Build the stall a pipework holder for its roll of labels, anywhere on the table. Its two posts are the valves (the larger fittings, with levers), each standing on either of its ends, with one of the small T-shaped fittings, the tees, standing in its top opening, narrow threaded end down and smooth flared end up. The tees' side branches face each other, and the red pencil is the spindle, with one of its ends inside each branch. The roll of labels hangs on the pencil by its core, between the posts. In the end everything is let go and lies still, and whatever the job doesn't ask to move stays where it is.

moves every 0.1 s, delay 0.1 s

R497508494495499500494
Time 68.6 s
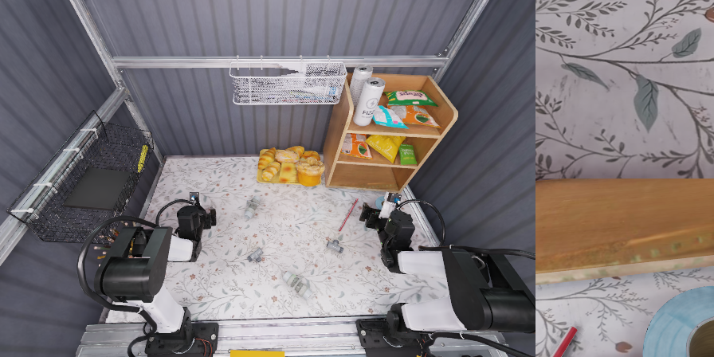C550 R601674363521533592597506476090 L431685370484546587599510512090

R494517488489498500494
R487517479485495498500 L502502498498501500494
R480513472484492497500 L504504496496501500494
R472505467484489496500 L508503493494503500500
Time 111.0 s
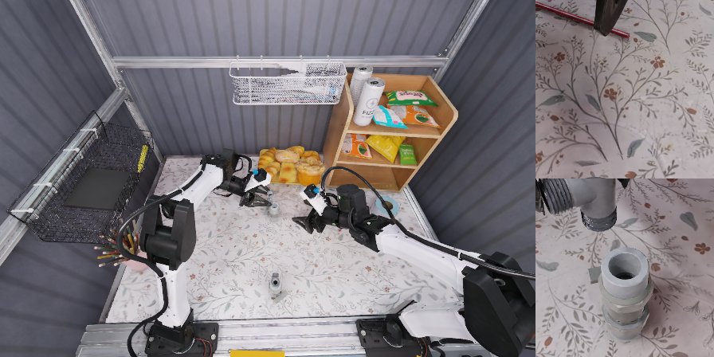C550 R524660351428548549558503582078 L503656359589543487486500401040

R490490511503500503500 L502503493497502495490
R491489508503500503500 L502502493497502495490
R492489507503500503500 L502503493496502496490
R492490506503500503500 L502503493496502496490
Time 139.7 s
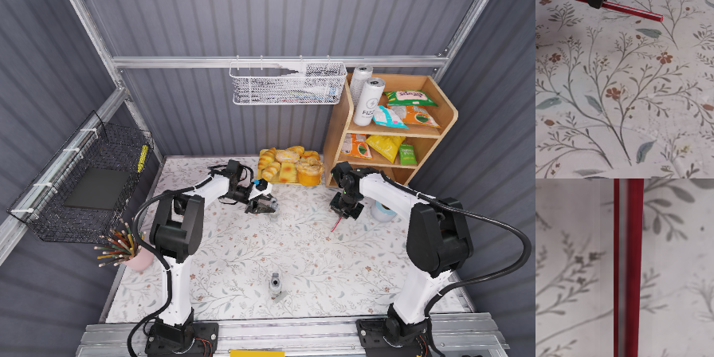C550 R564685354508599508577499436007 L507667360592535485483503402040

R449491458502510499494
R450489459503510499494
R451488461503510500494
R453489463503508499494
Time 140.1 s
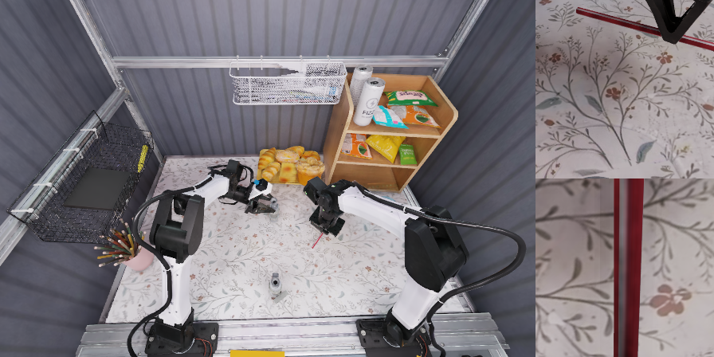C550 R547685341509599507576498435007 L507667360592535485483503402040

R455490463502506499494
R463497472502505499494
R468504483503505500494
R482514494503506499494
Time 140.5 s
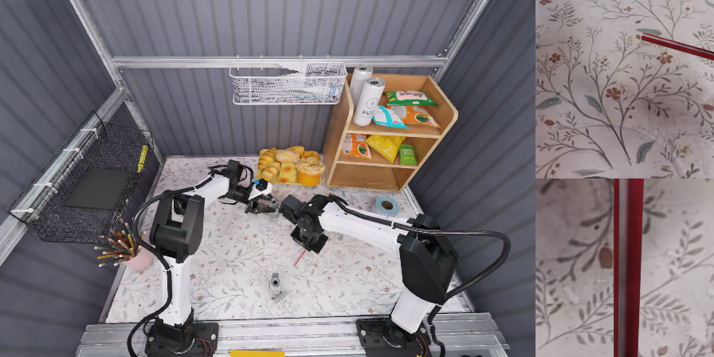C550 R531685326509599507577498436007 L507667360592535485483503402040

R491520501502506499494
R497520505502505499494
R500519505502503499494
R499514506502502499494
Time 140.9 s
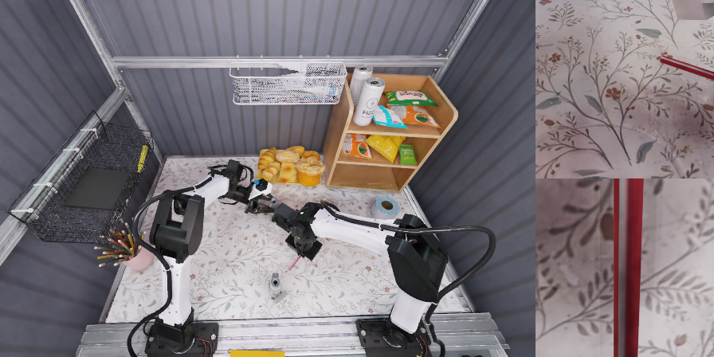C550 R529690325510599507574497433007 L507667360592535485483503402040

R499510506503502500494
R498506506503502500494
R500504505
R500502505
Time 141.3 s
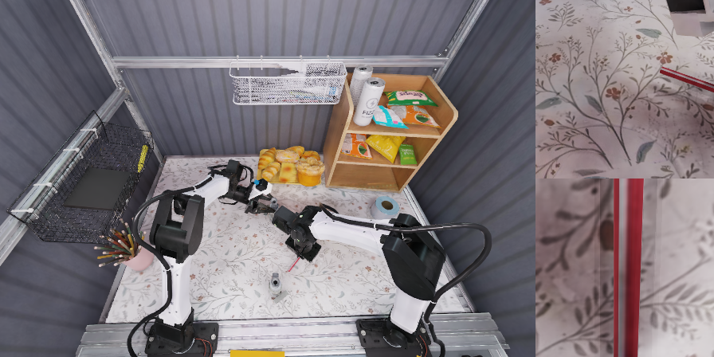C550 R529693326509599507574498433007 L507667360592535485483503402040

R500501505
R501501504
R501501504
R501501504
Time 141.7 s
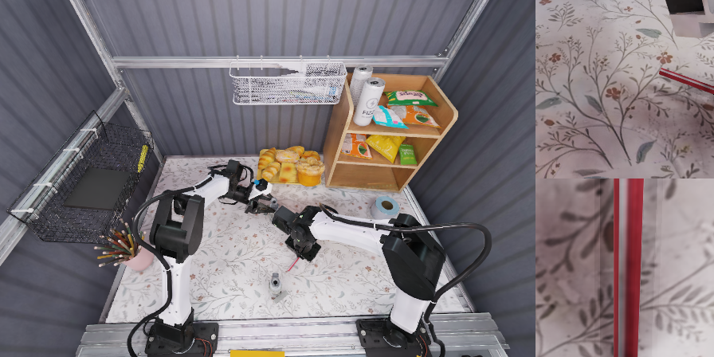C550 R529693326509599508573499432007 L507667360592535485483503402040

R501501503
R500500503
R499499502
R499499502
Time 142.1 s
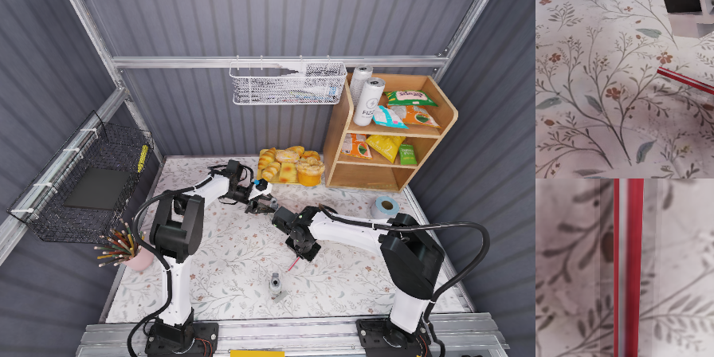C550 R529694326511599509573498432007 L507667360592535485483503402040

R498498501
R498498501
R498498501
R498498501
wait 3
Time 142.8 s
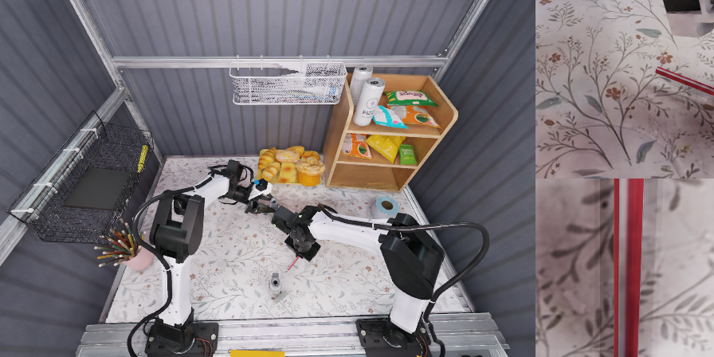C550 R529693327510599509573499431007 L507667360592535485483503402040

hold
R501502500
R501503500
R501505499
R500506499
R501507499
R501508499
R502508499
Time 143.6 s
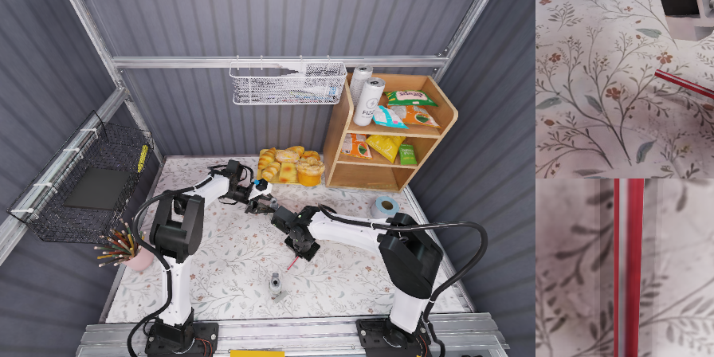C550 R528694327510599509573499431007 L507667360592535485483503402040

R503509498
R503510497
R504510497
R504511496
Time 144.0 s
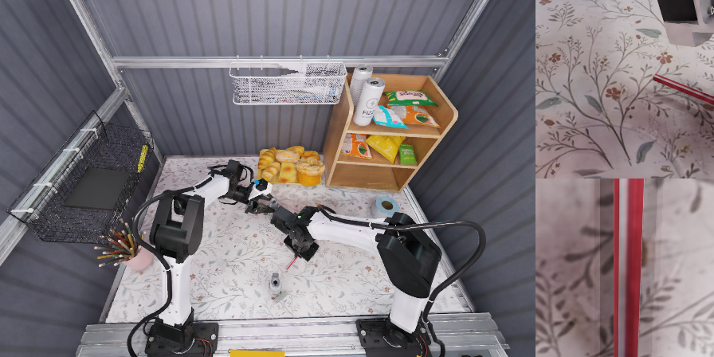C550 R528695328510599510573500431007 L507667360592535485483503402040

R505511496
R505511496
R504511496
R504511497
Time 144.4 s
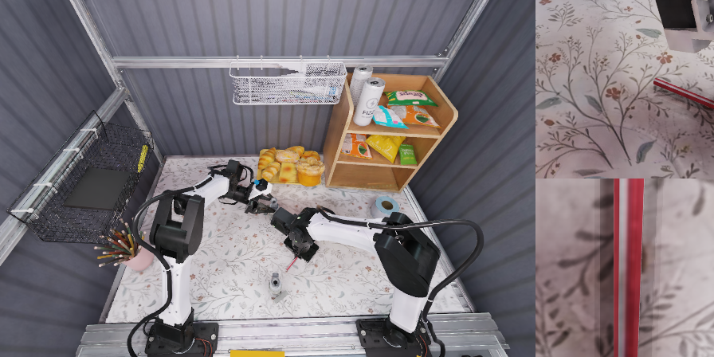C550 R528696328510599510573500431007 L507667360592535485483503402040

R504511497
R504510497
R505510496
R505510496
R500500500500500500494
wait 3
R499500501500500500524 L500500500500500500539
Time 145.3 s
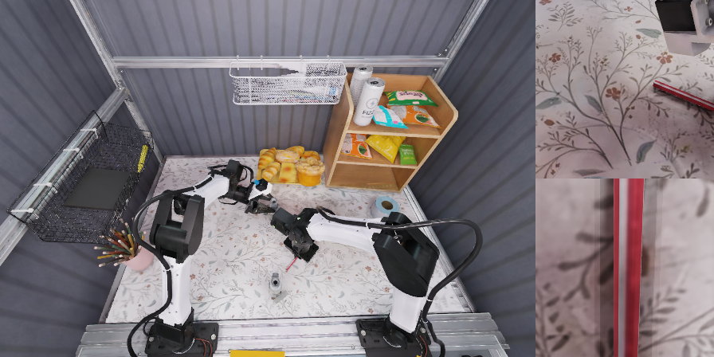C550 R528697328510599510573500431007 L507667360592535485483503402040

R499500501500500500524 L500499500500500500539
R499500501500500500518 L500499500500500500533
hold
R501500499
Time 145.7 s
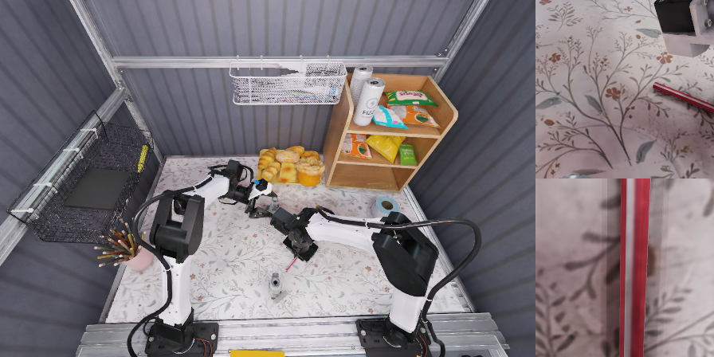C550 R527697328509599510573500431030 L507667360592535485483503402077

R501500499
R501500499
R502497498 L496499496499501500500
R504494497499500499500 L492499493498501501500
R503485497 L484495494497501501500
R502476498 L477490498496500501500
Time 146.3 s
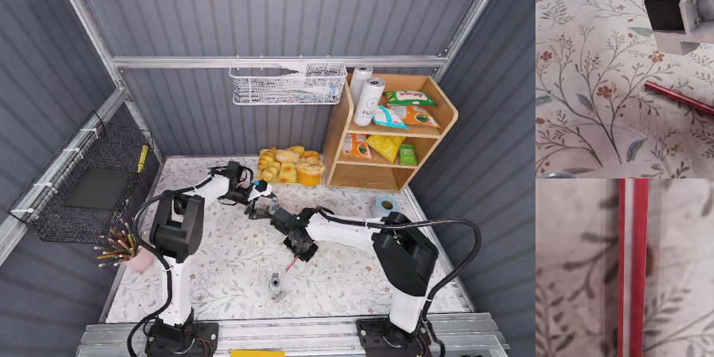C550 R528697328510599509573499431030 L506668359592536483481501402077

R504466502501496500500 L471486504497498503500
R509461503501492500500 L469487507496497505500
R525460506502486500500 L477488497490496513500
R537461510503482499500 L484489488484494519500
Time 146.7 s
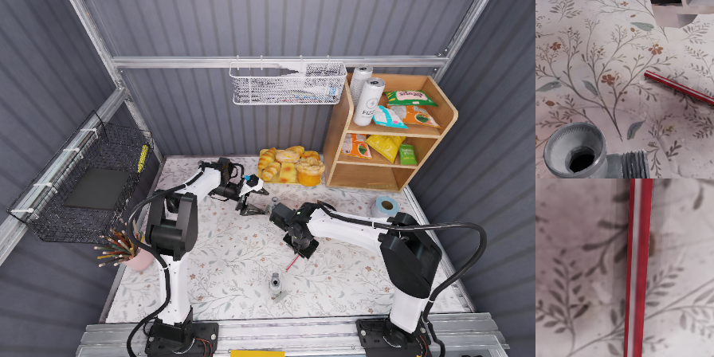C550 R528688329509599510576500435030 L497662361591538485485498401077

R551466515505480498521 L496487475481493525460
R560474514505478495521 L502478468480491528460
R562480514504477494511 L510469465484489530475
R560480515505475495500 L512468465486487530495
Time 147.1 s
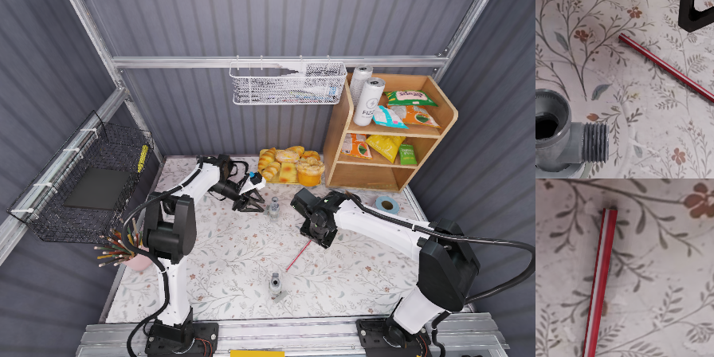C550 R545679335508598517585502447050 L498660354581556481493477403036

R558480517506475496500 L511475471488483530500
R557479517506474496500 L510482476489481530500
R554479518507474497500 L511489482491478530500
R551480519507474498500 L513491485494477529500
